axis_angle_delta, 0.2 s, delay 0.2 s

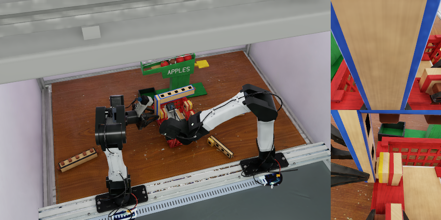R 236 53 113, 85 13 -51, 15 -99 1, 26. L 295 99 123, 14 -95 -26, -99 -15 -1, 31. Camera -598 311 1164, 65 -19 -74, -27 -96 1

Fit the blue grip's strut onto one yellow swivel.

right position: -1.1 2.6 0.6; rotation: 0.71 0.29 0.64 7.0; gripper: 0.0
left position: -0.5 -1.0 0.7; rotation: -0.07 -0.37 -0.93 2.7; gripper: 2.4
